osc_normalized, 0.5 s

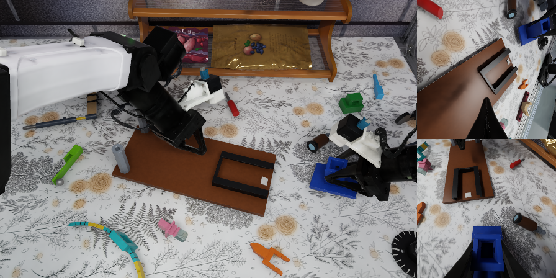R 287 -245 52, 30 66 -69, 90 -44 -2, 34. L 330 8 68, -14 -56 -81, -68 -54 50, 0. Camera -30 4 590, 59 -2 -81, -2 -100 1

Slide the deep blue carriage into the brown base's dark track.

[-0.056, 0.039, -0.035, 0.063, -0.020, 0.064, 1.00, 0.000, -0.006, -0.030, -0.001, 0.004, -0.010, 1.00]
